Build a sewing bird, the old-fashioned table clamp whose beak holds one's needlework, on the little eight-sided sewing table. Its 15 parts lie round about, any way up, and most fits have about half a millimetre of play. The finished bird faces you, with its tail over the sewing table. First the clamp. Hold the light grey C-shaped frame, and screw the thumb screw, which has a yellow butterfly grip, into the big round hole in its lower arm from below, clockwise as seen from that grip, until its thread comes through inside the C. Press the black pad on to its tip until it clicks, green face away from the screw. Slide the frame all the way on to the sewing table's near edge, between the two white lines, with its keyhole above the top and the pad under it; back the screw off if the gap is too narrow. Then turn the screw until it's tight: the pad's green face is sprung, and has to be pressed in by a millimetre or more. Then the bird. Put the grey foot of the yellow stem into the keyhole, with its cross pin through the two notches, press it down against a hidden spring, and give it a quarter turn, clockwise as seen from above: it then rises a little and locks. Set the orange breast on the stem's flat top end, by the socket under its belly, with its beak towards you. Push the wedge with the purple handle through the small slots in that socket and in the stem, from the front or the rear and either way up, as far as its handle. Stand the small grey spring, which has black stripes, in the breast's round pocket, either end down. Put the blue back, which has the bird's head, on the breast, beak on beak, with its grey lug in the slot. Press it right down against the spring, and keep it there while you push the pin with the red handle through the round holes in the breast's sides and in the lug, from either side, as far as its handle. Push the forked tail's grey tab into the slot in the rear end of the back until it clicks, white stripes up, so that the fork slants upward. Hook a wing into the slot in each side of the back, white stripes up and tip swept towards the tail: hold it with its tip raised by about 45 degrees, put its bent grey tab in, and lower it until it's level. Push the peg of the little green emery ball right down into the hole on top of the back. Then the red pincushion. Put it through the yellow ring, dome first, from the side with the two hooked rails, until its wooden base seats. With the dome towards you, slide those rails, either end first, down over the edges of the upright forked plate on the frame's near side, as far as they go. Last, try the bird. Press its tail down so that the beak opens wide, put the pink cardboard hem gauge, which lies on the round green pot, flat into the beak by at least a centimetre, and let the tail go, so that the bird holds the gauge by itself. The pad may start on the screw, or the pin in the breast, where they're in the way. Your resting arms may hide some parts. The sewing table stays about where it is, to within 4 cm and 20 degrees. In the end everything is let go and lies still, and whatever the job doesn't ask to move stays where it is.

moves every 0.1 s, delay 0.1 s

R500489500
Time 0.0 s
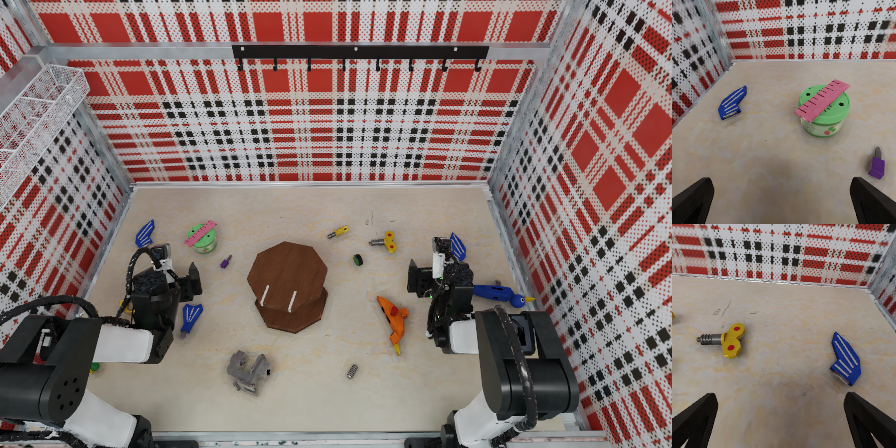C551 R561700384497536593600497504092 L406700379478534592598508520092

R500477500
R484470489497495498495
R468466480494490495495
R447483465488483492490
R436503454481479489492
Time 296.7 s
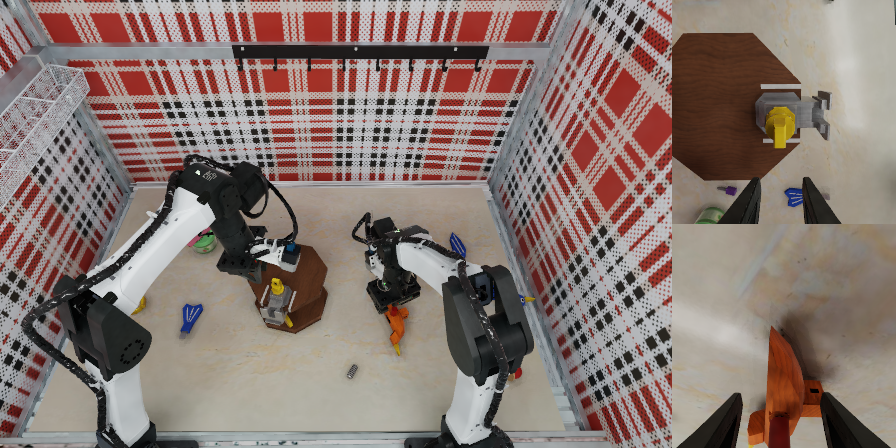C551 R535713358500600499590500544057 L466672354523597494477499403029

R500512503
R501512501
R501511501
R501510501
R501511501
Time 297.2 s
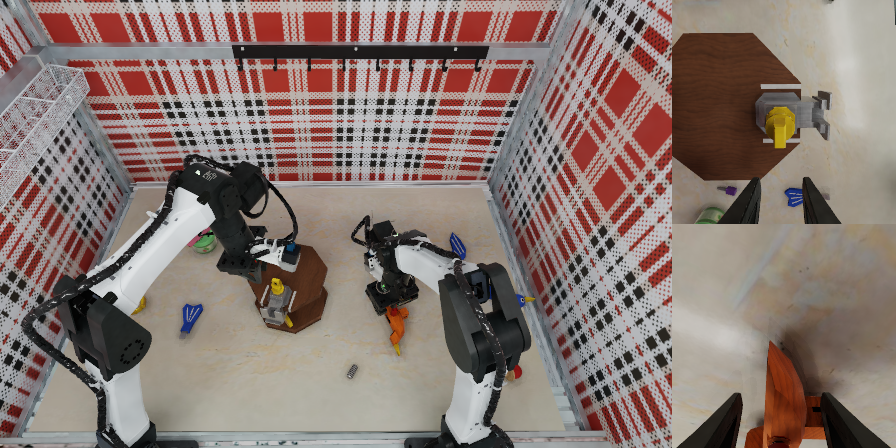C551 R535717359500600500590500544057 L466672354523597494477499403029

R501508500
R501506500
R501503500
R501503500
R502503499
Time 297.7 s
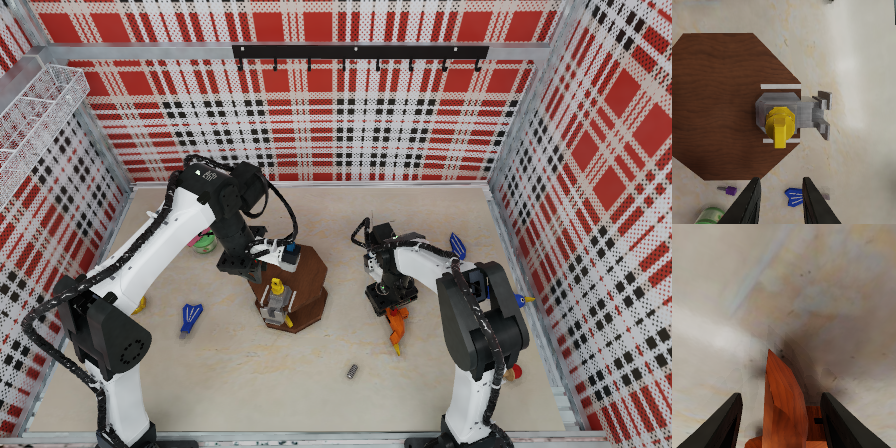C551 R535718359500600501590500544057 L466672354523597494477499403029

R502503499
R502503499
R502503499
R502503499
R502503498
R502502499
R502502499
R501502499
R501502499
R501502499
R501502499
R501501499
R501501499
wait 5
R501501499500500500460
R500500499500500500460
R500500500500500500463
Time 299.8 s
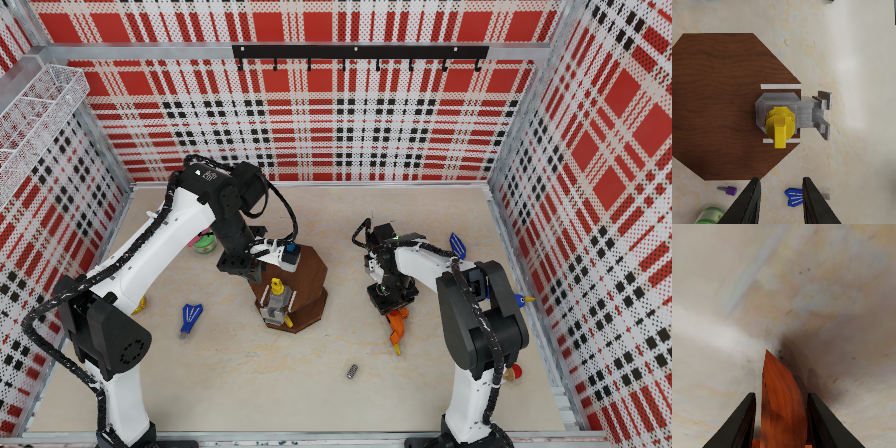C551 R535719359499600500590501544029 L466672354523597494477499403029

R500499500501500500472
R500499500501500500472
R500499500501500500472
hold
hold
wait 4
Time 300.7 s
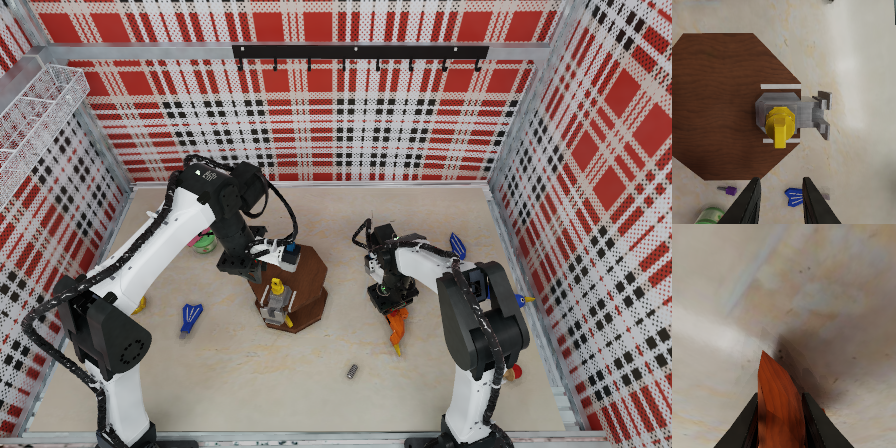C551 R535719359499600500590501544029 L466672354523597494477499403029

hold
R500490500 L498499498496495496500
R500480500 L496498497493490491500
R489460500499502507490 L493497494486482484500
R478441501499504515490 L489497493481475480500
R457427504499508529490 L490497492478471476500
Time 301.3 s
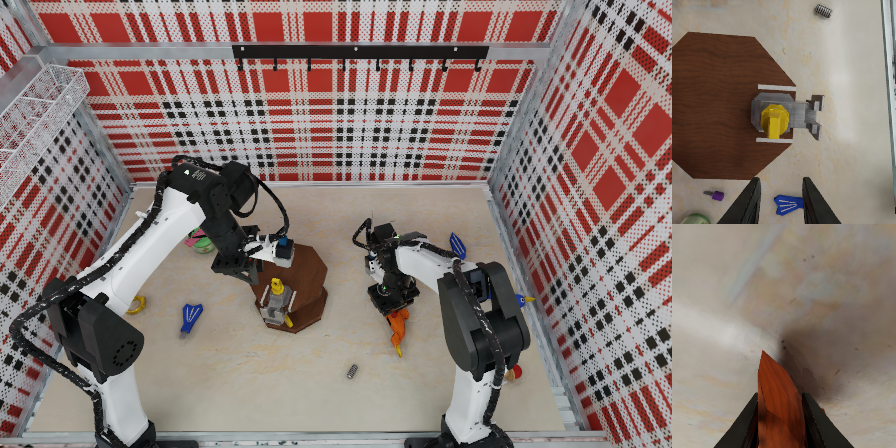C551 R534714359496600498590505543029 L462670353535593489490492401029

R444424500498512540490 L494496492476469473500
R435428494494514546490 L497494491475468471500
R431430492492514550490 L498492493476468469500
R427427496492515552490 L499491495476468469500
R425421500494515554490 L498489496476468468500
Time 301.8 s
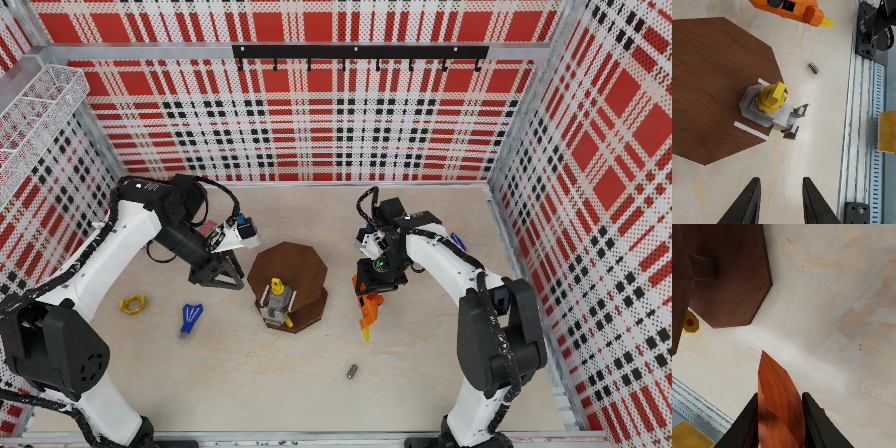C551 R514692358449586499583549527029 L456670349567573487525462411029

R429422502496513552490 L498488498476468468500
R432426500496511549490 L496488499476467468500
R439431503497509544490 L496487501478469470500
R446432505499508541490 L495487502479471471500
R453434508501507537490 L496487505483477475500
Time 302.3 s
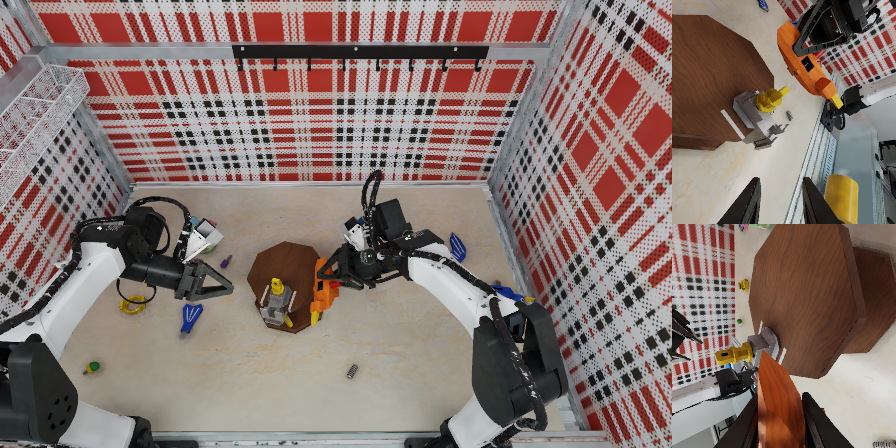C551 R492675357414551506552585508029 L452668345589545506539429441029

R459434508503506534490 L497490507486481479500
R464435507505505531490 L499492509491489485500
R467436506506505529490 L500495509495494491500
R466434504506506530490 L500497509498498494500
R465432504506507532490 L500501506498499496500
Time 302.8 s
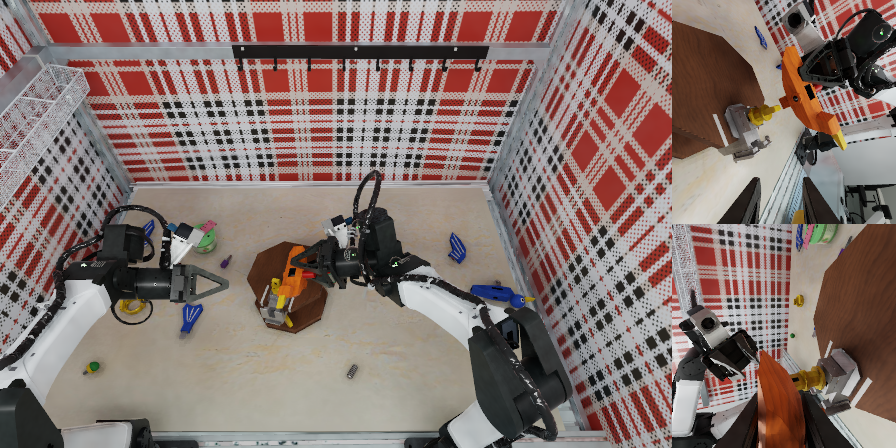C551 R479665358404525513525597500029 L452665346594531517535418456029

R472450505507507528490 L499503504499499497500
R481470508507506522490 L499504503
R491486509506505515490 L499505502
R495490508506504511490 L499505502
R496482505507502509490 L499505501
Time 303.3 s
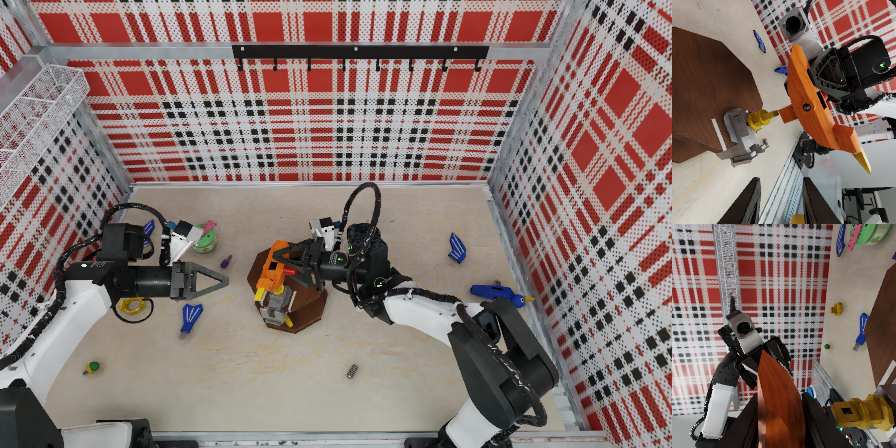C551 R473663358402507518507600498029 L452664346594530517535417456029

R496477504508501508490 L499505501
R495477503507501507490 L499505501
R496479503506501506490 L499504501
R496481503506500506490 L499504501
R496482502506500505490 L499504501
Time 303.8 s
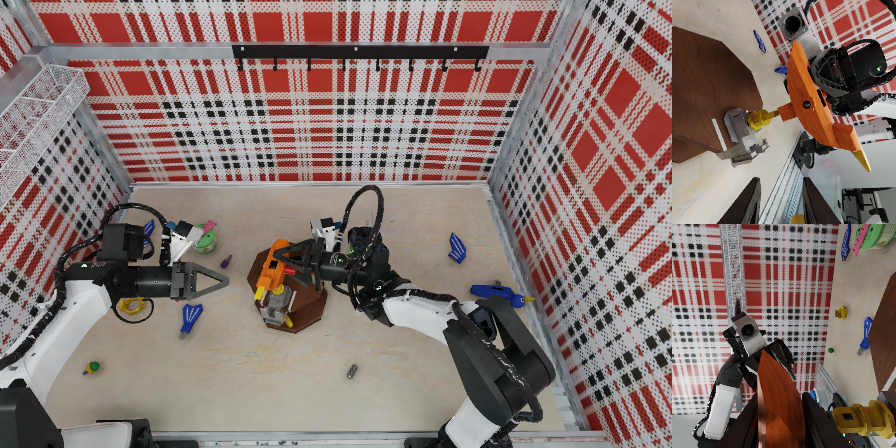C551 R473661359402504519504600500029 L452664346594530517535417456029

R496482502506500505490 L499504501
R496483502506500505490 L499504501
R496483502506500505490 L499504501
R496483502506500505490 L500502501
R496483502505501505490
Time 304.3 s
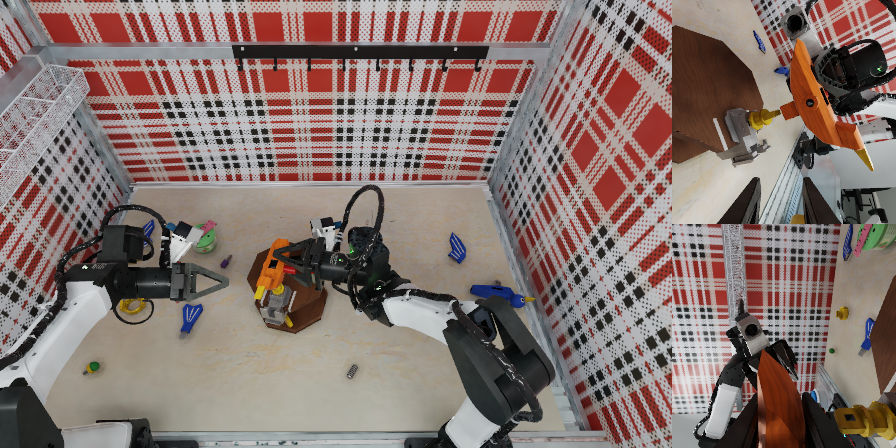C551 R473661359402504519504600501029 L452665347594529517534417456029

R496484502505500505490
R496485502505500504490
R497486502504500504490 L500502500
R497486502504500503490 L500502500
R497486502504500503490 L500502500
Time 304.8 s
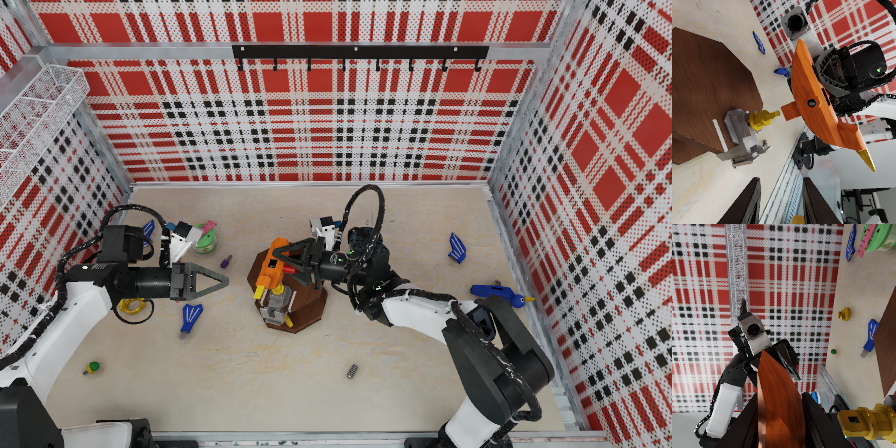C551 R473660359402502519503600501029 L452665347594529518533416456029

R497486502504500503490
R497486502504500503490
R497486502504500503490
R497486502504500503490
R497487502504500503490
R498491501503500503490
R499496501
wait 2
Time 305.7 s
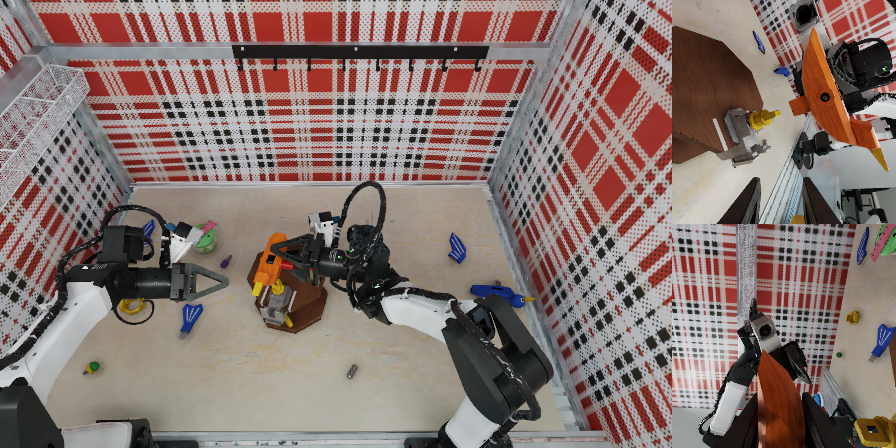C551 R472657359402499519500600505029 L452665347594529517533416457029

hold
hold
hold
hold
R500504500500502499490
R500507500
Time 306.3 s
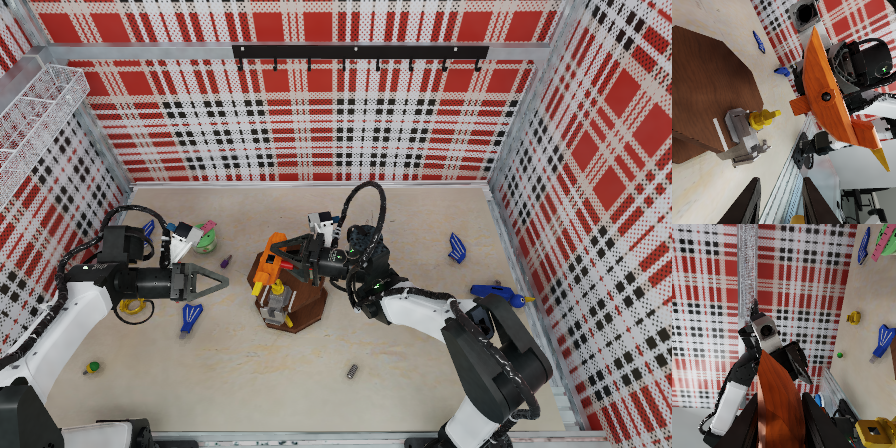C551 R472657359402498519499600505029 L452665347594529517533416457029

R501510500499503498490
R502513500499503498490
R503513500499502498490
R503515499499502498490
R502516499499502497490
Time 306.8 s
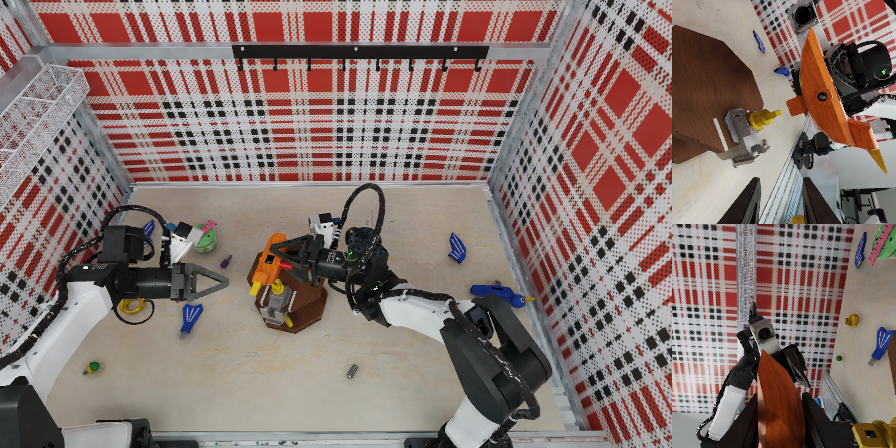C551 R472658360402499522500600505029 L452665347594529517533416457029

R502515499499502497490
R502512499
R502511499
R502511498
R502511498
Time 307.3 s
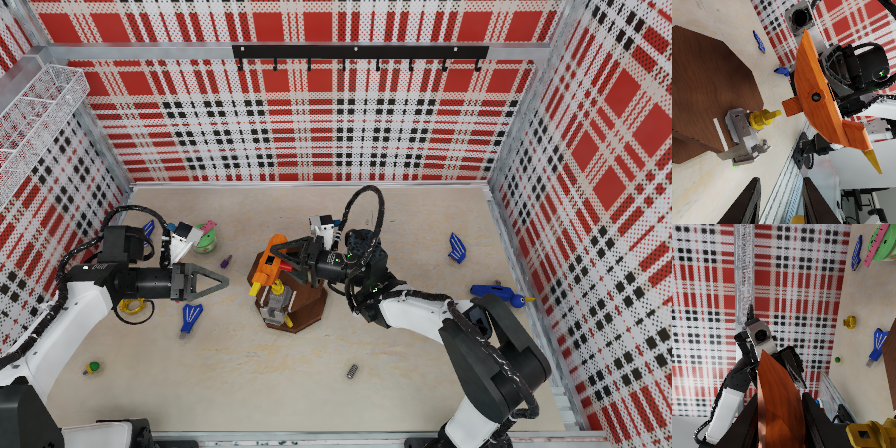C551 R472659360403499523500600504029 L452665347594529517533416457029

R502511498
R502511498
R502511498
R502509498
R501505499
R501503500
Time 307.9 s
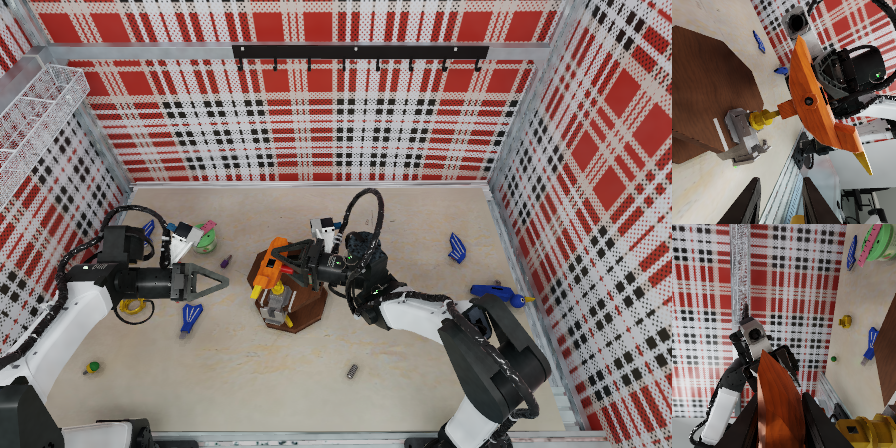C551 R472661359403501523502600504029 L452665347594529517533416457029

R501502500
R501502500
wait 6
R500502500
R500502500
R500503500
R500504500
R500504500500501500490
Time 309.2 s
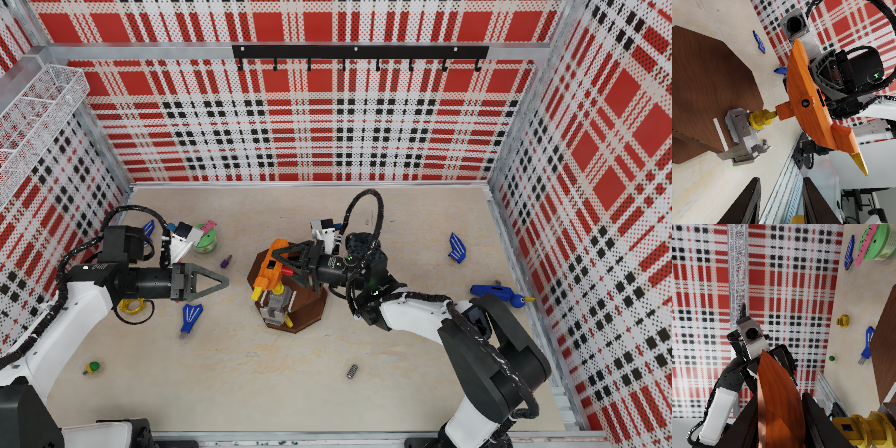C551 R472662359403502523503600503029 L452665347594529517533416457029

R500504500
R500502501
R500501501
R499503501
R499505501
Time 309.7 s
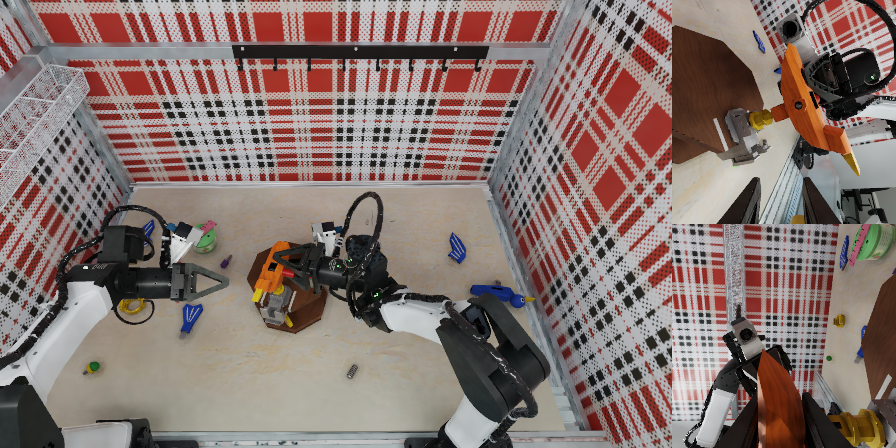C551 R473664359403502524503600503029 L452665347594529517533416457029

R499508501
R499507500
R499504500
R499504500
R499503500
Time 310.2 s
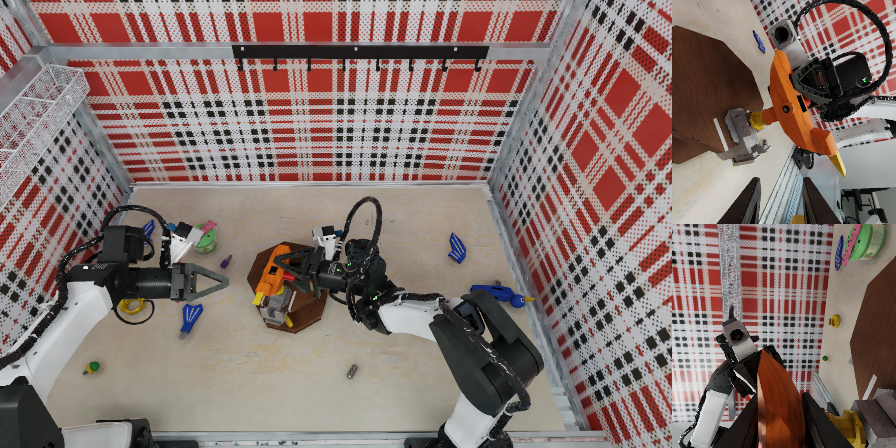C551 R473668359403503524503600502029 L452665347594529517533416457029

hold
hold
hold
hold
hold
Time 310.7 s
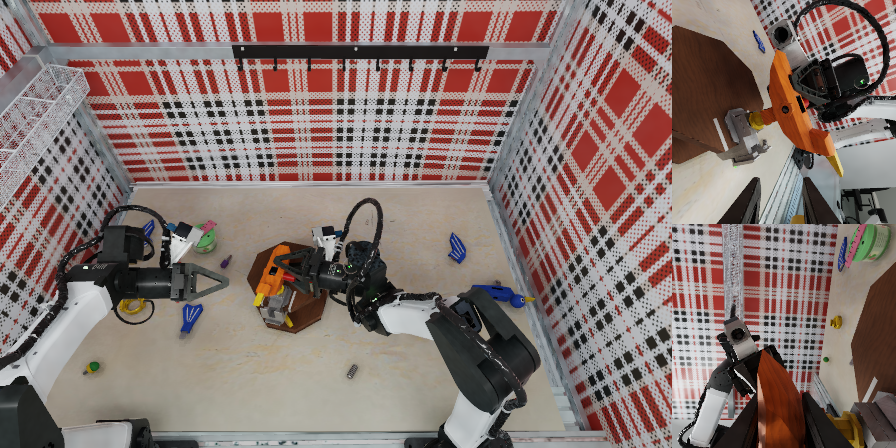C551 R473668359403501524502600504029 L452665347594529517533416457029

hold
hold
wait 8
R500501500499500499524
R500501500499500499524
R500501500499500499521
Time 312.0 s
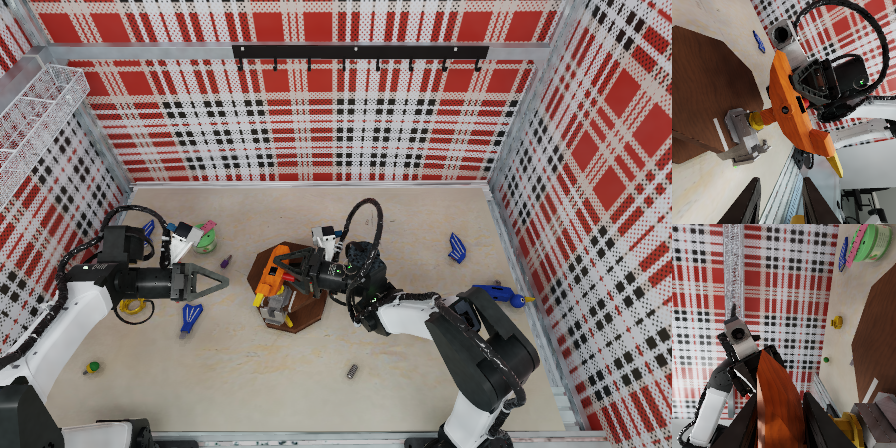C551 R472668359403502524503600503052 L452665347594529517533416457029

R500498499
R500496499
R500495499
R509495497
R516495495
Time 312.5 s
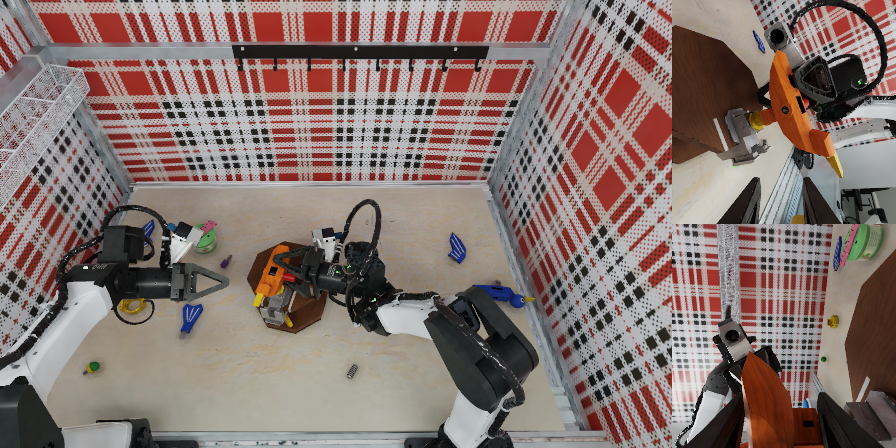C551 R472670359403503525504600502052 L452665347594529517533416457029

R521493493
R517490494
R515490494502498501500
R513490493502498501500
R515490493503498502500
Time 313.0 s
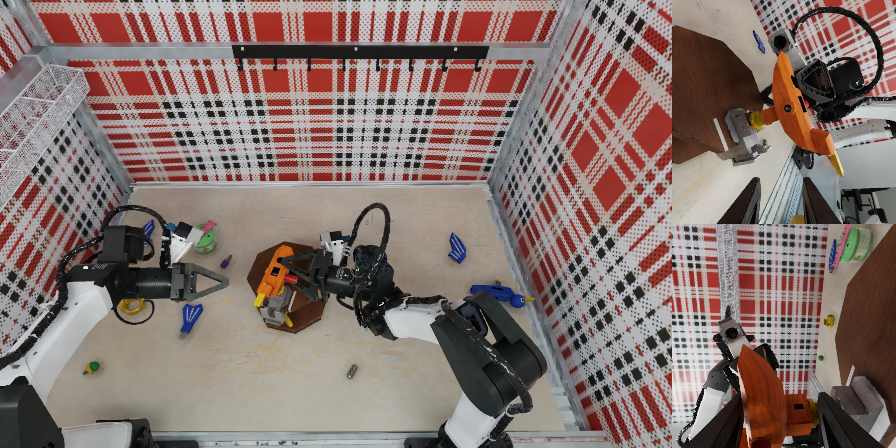C551 R477671358403504526504600501053 L452665347594529517533416457029

R515490493503498502500
R514489494503498502500
R513487493503498502500
R512485493503498502500
R509484494504498502500
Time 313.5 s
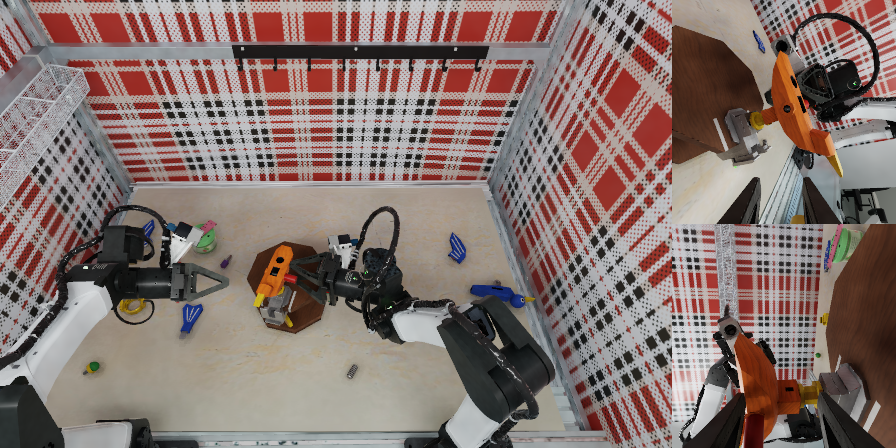C551 R481672357404504526505600500053 L452665347594529517533416457029

R506484496504498502500
R504486496504498502500
R504486496504498502500
R504486497504498502500
R504486497504498502500
R504486497504498502500
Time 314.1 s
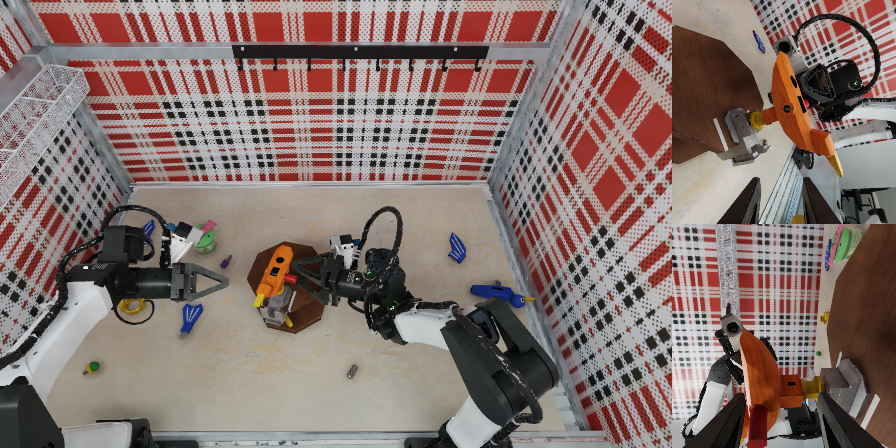C551 R482671357403504525504600500053 L452665347594529517533416457029

R505486497504499502500
R505486497504499502500
R504487498503499502500
R503490498503499501500
R503491498503499501500
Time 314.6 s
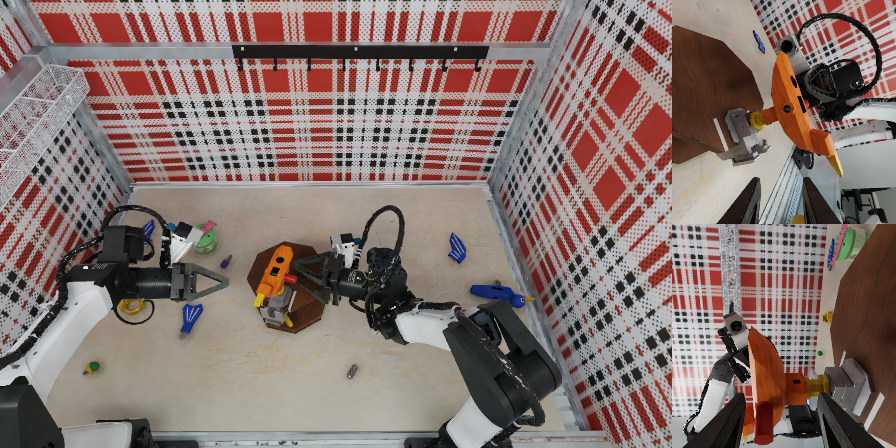C551 R482670357403503525504600501053 L452665347594529517533416457029

R503491498503499501500
R503490498503499502500
R503491498
R503491498
R502490498
R502490499503499502500
R503490499503499502500
R502490499503499502500
R502490499503500502500
R502490499503500502500
R502490499503500502500
R502490499503500502500
R502490499503500502500
R502490499503500502500 L493510509502498508500
R502491499 L487520519504495515500
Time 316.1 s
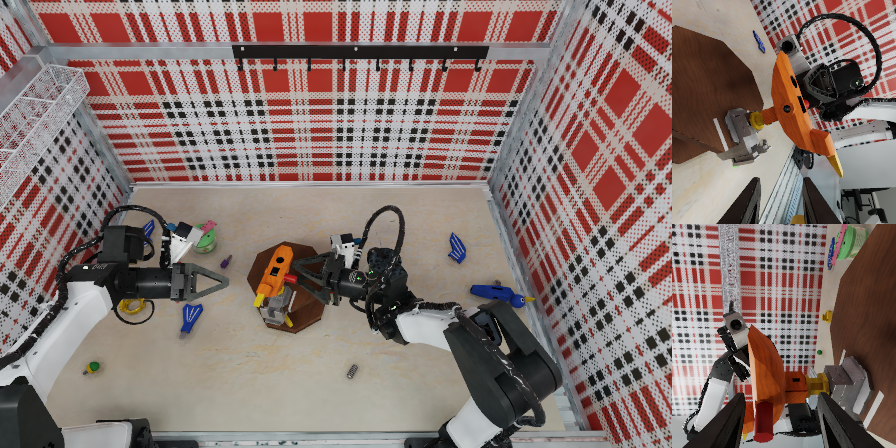C551 R483669356403503525503600502053 L451666347594529517534417456029

R502494500 L476537534507491527507
R501498500 L467547545511488537507
L461554552514486543508
L456557557516485547505
L454556561518485549500
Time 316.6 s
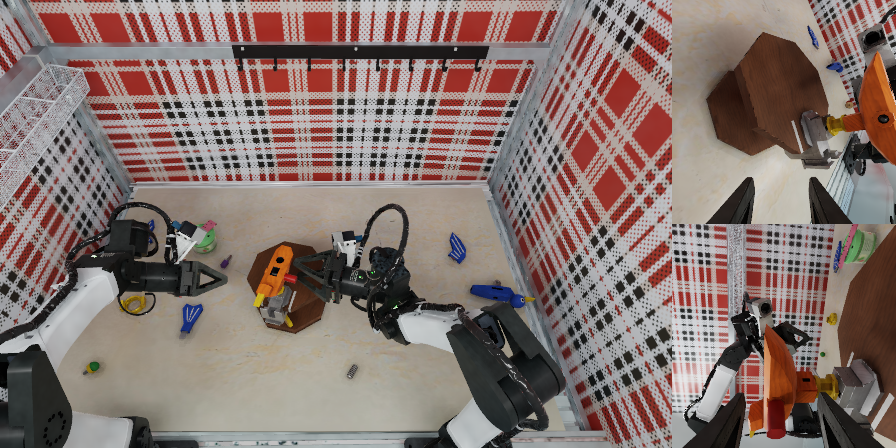C551 R483668356403501525502600505053 L442684360574559531566439457039

L452555564518484550500
L455553563518485548500
L455551562518485545500
L466541550514488533500
L478529540511491522500
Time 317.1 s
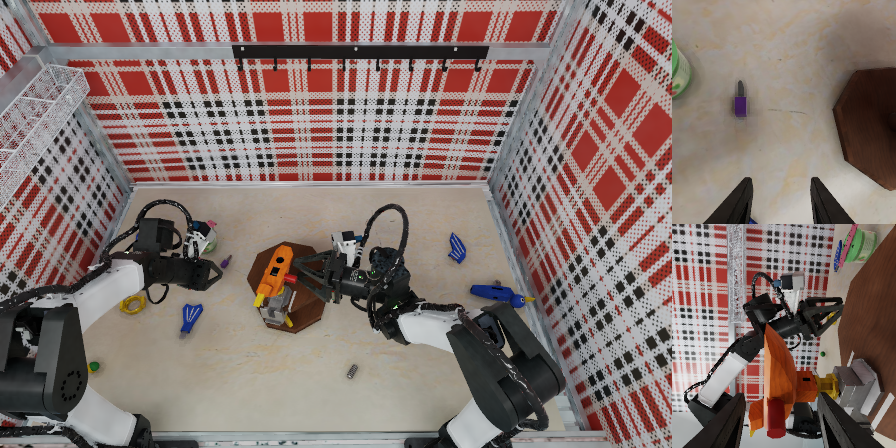C551 R483668356403501525502600505053 L429707378532582547591487462039

L488514531509494513500
L494507525508496508500
L496501518506498505500
L497497514505498504500
L497495511505498504500
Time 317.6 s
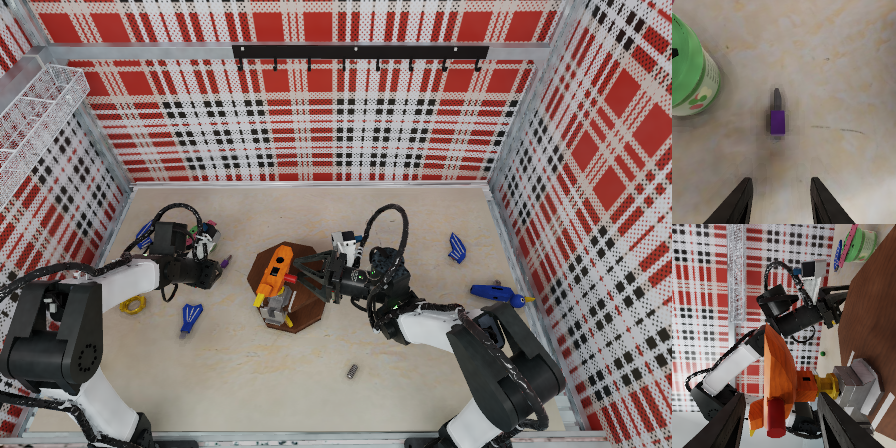C551 R483668356403501525502600505053 L427713384523583551593496464039

L497495510504498503500
L498495509504499503500
L498496508503499503500
L498496508503499503500
L498496508503499503500
L498496508503498503500
L498496508503498503500
L498496508503498503500
L498496508503498503500
L498496508503498503500
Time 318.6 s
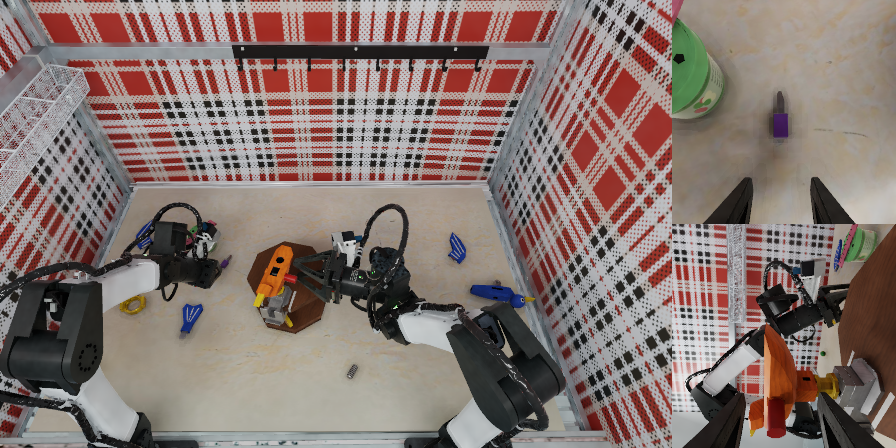C551 R483668356403501525502600504053 L426712385522582553593498464039

L499496507503499502500
L499496507503499502500
L499496507502499501500
L499497506
L499497506
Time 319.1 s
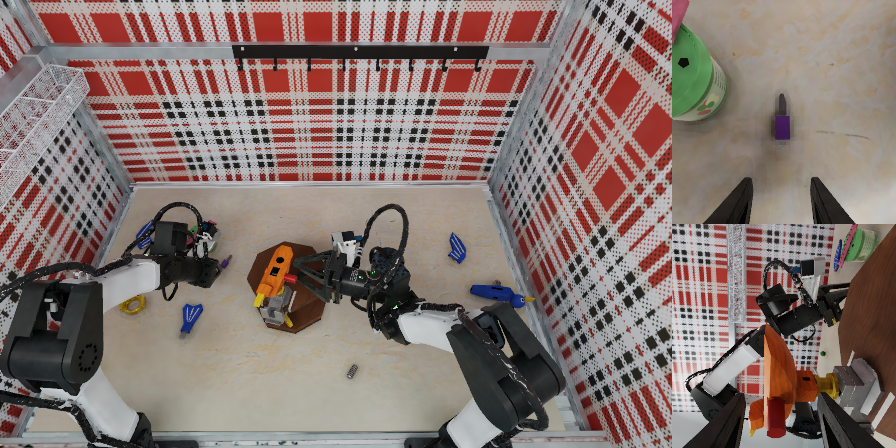C551 R483668356403501525502600504053 L426712385521582553594498465039

L499497506
L499497506
L499497506
L499497506
L499497506
L499497505
L500497503
L500498502
L500498502
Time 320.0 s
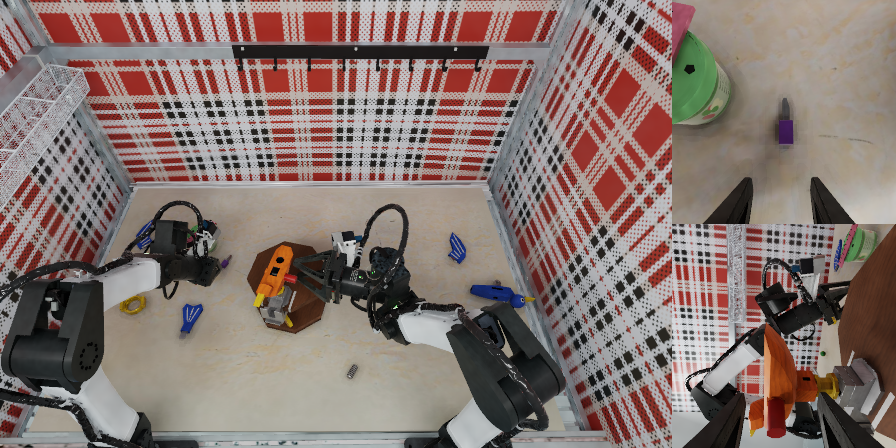C551 R483668356403501525502600504053 L426712386521582554594499465039

L503505507
L506511510
L507515512502500500500
L505510509
L503505510503499500500
L502504509502498500500
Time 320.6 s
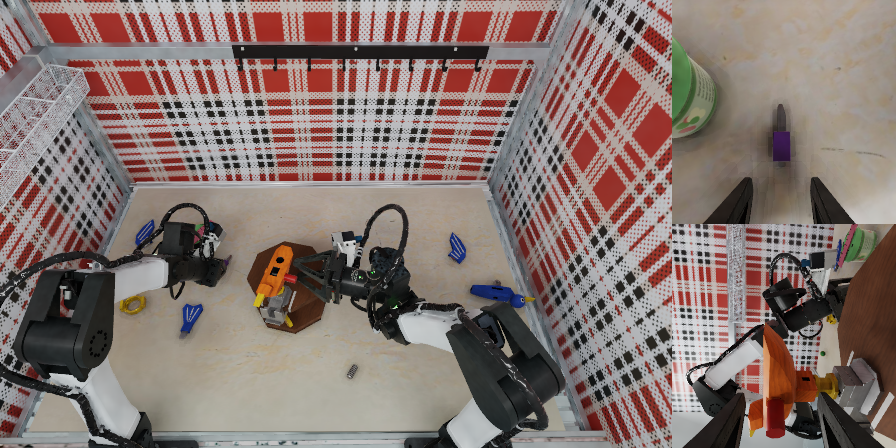C551 R483668356403501525502600504053 L428716389521581554593500464039

L503506509
L503506508
L502505508
L502504508
L502505508
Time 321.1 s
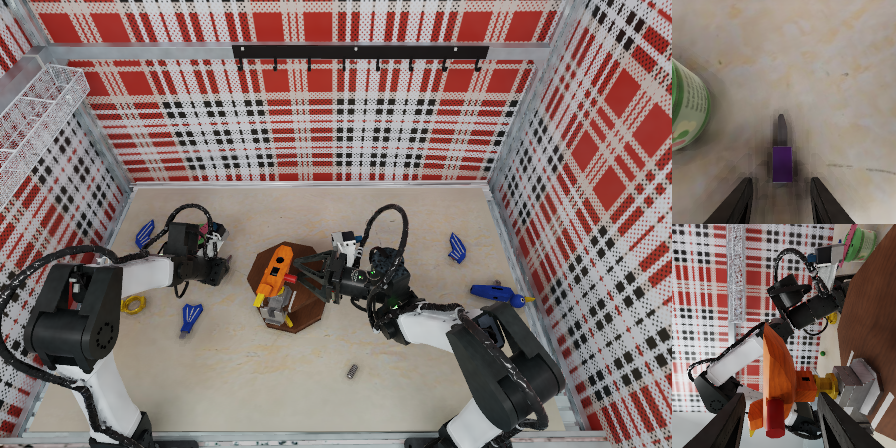C551 R483668356403501525502600504053 L429720391520582554593500464039

L502503506
L501500504
hold
hold
hold
L501500501501499499461
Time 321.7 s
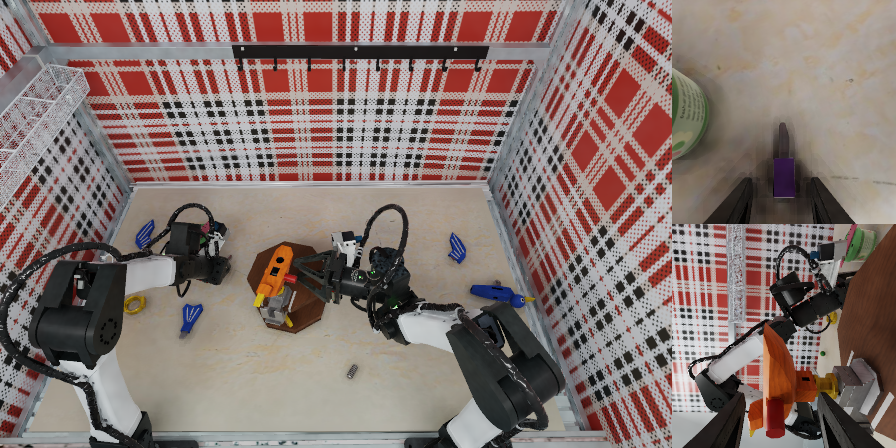C551 R483668356403501525502600504053 L429720392520581555594501465039

L501500501501499499461
L501500500500500500484
L500502499500500500489
L500502499500500500489
L500502499500500500489
L500502498
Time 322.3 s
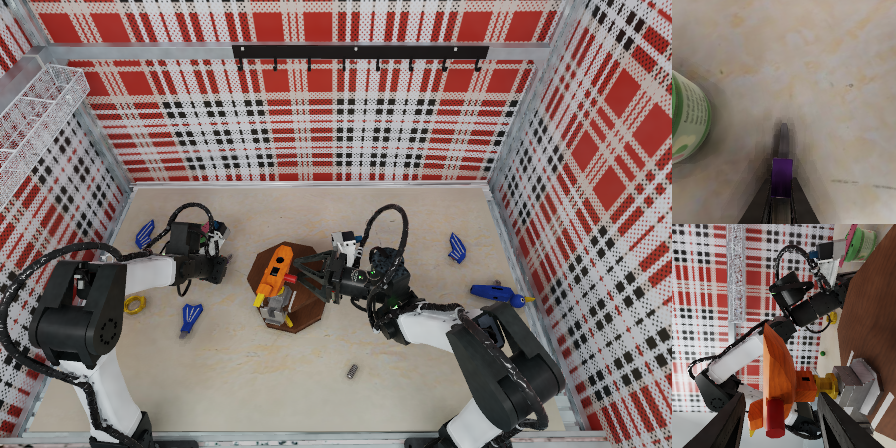C551 R483668356403501525502600504053 L429720393520580556594501465012

L500502498
L500502498
L500502498
L500502498
L500502498
L500502498
L500502498
L500502498
L500502498
L500503498
L500503498
L500503498
L500503497
L500503497
L500502498
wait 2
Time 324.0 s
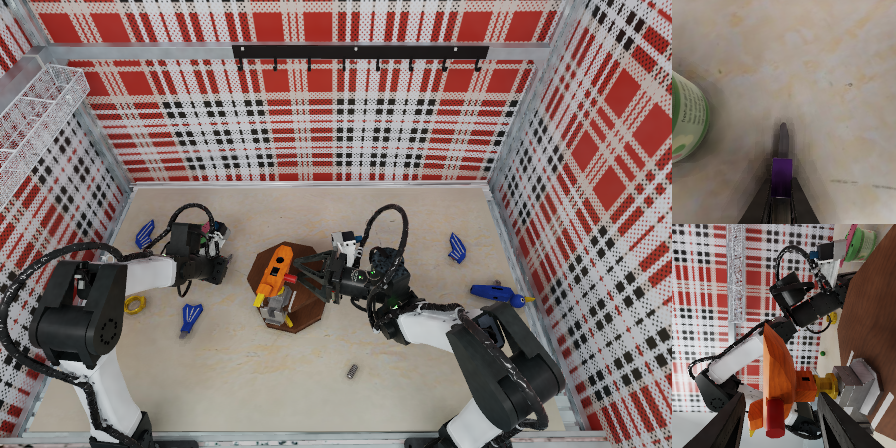C551 R483668356403501525502600504053 L429720393520580556594501465012

L499490499
L499480499
L505462487496500493490
L511444477494500485490
L522432460491500473490
L530429448488500463490
L535438436482501457490
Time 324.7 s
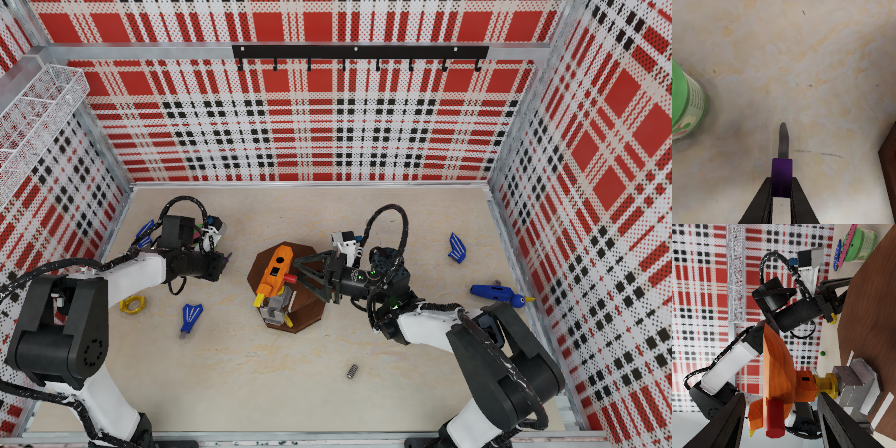C551 R483668356403501525502600504053 L434704385535578552592482465012

L537449426478502454490
L537460425476503455490
L536463429478503456490
L532465439481503460490
L529466445483502462490
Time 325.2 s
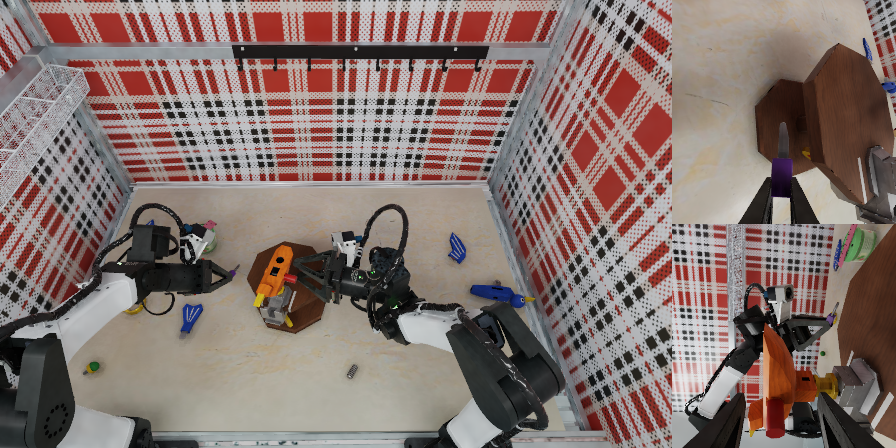C551 R483668356403501525502600504053 L446690361570561536570433476012

L528466449485502463490
L528466451487502463490
L525466458490502466490
L523467465492503469490
L519468474495503474490
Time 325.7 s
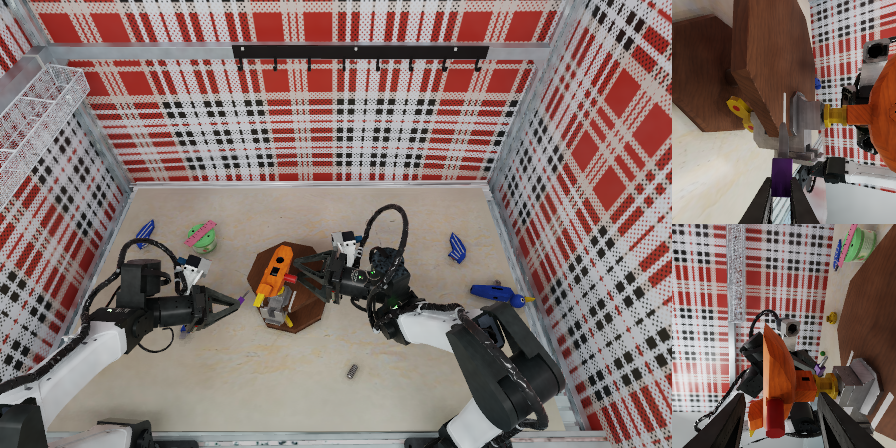C551 R483668356403501525502600504053 L455685343589535529539408494012

L515471479497503478490
L512472482498502482490
L510474484499502484490
L509476485500502486490
L508479486501502487490
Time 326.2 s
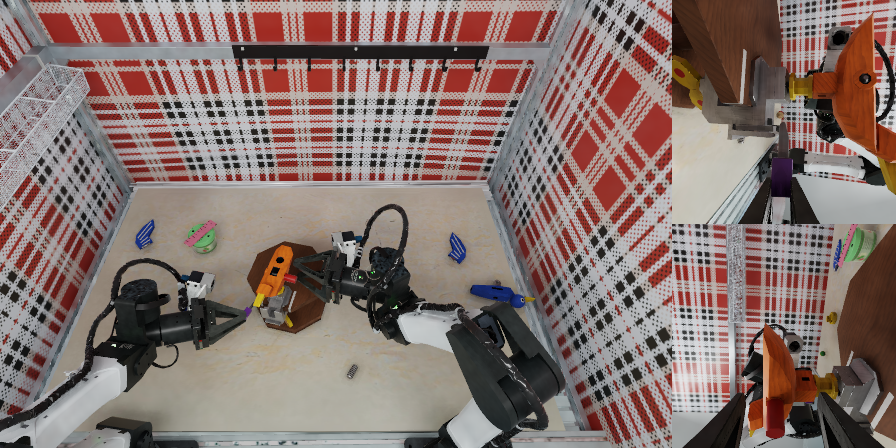C551 R483668356403501525502600504053 L459680336594518528518402502012

L507481487501502488490
L506481488502502489490
L506481492503501491490
L505481494503501492490
L505483498504500493490
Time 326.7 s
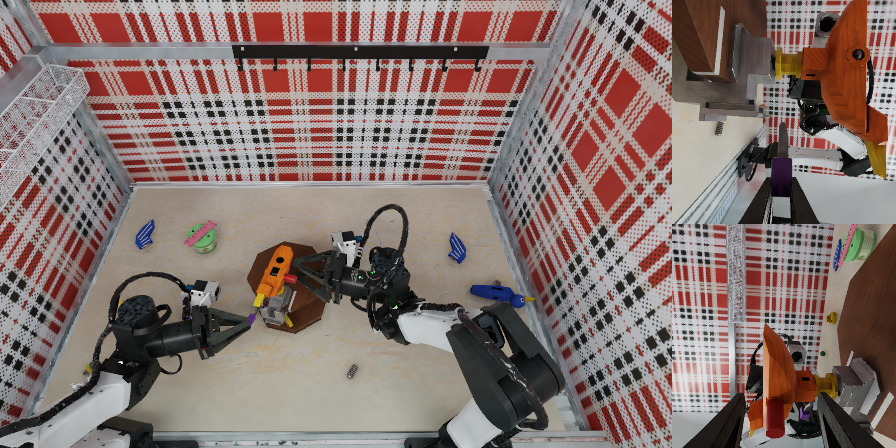C551 R483668356403501525502600504053 L463678332596508525507400506012

L505486501503499495490
L507490508503499496490
L508491513503499497490
L507491516504499498490
L507485517506499498490
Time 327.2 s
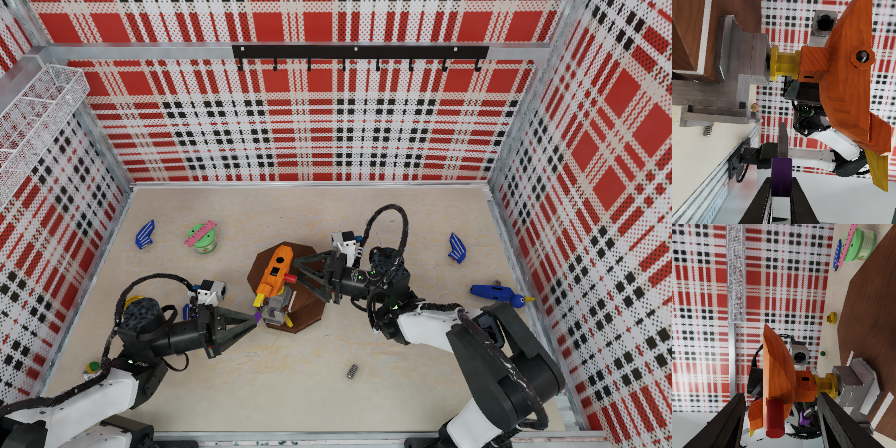C551 R483668356403501525502600504053 L465680333597507525504401511012

L504480513509499498490
L503482509508499498490
L501485504507499498490
L501487503506500498490
L500488503506500499490
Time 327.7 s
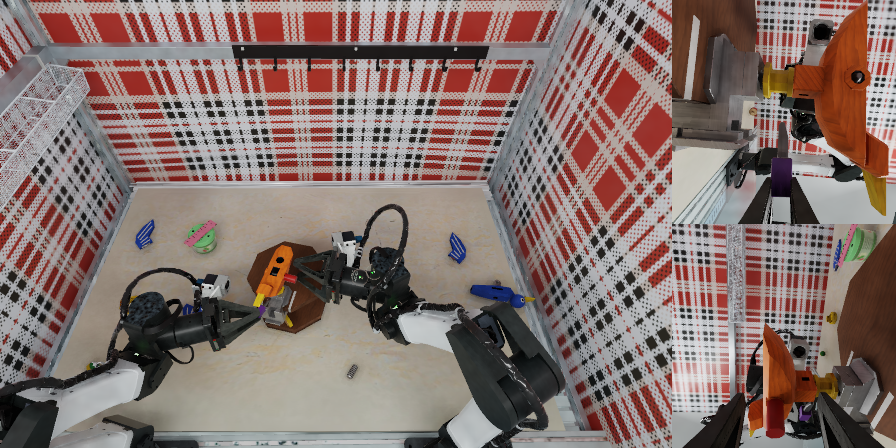C551 R483668356403501525502600504053 L466677336596505526503400507012

L500489503505500499490
L500489503505500499490
L500489502505500499490
L500489503505500499490
L500489503505500499490
L500489503505500499490
L500489502505500499490
L500489503505500499490
L500490502505500499490
L500490502505500499490
L500490502504500499490
L500491502504500499490
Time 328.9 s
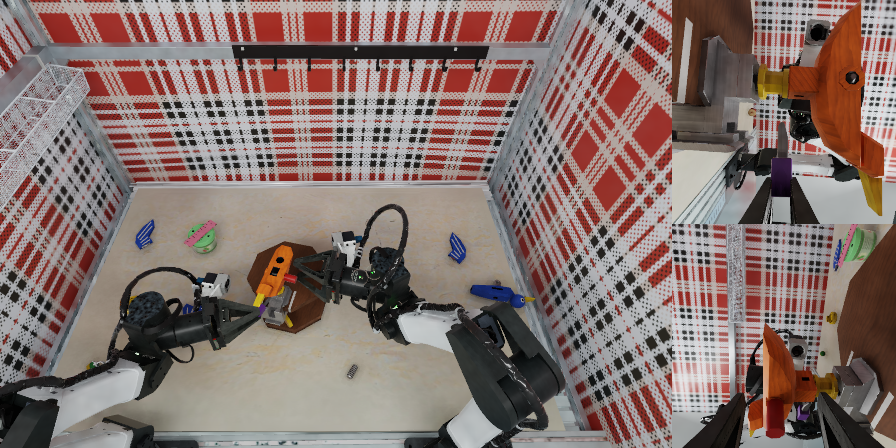C551 R483668356403501525502600504053 L467677336596505526503400506012

L500491502504500499490
L500491502504500499490
L500491502504500499490
L500491502504500499490
L500492502503500499490
L500494501
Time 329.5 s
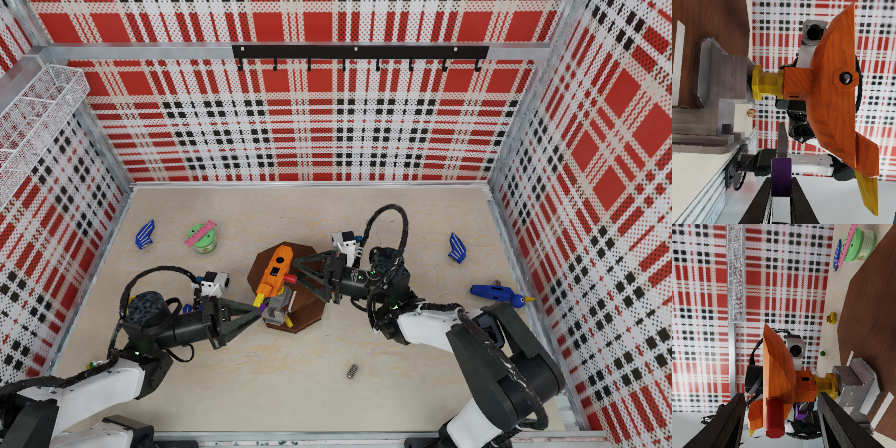C551 R483668356403501525502600504053 L467676337596504526503400505012

L500494501
L500494501
L501495504
L503495506503500500490
L503495507503500500490
L504494508504500500490
L505494508504500500490
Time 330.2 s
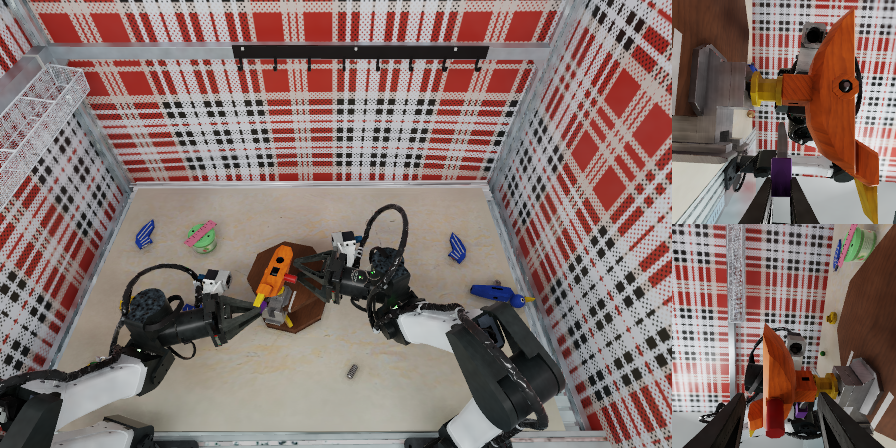C551 R483668356403501525502600504053 L467676338597504526503400505012

L505495507504500500490
L503495505505499500490
L501495503505499500490
L500495502504499500490
L500495502504500500490
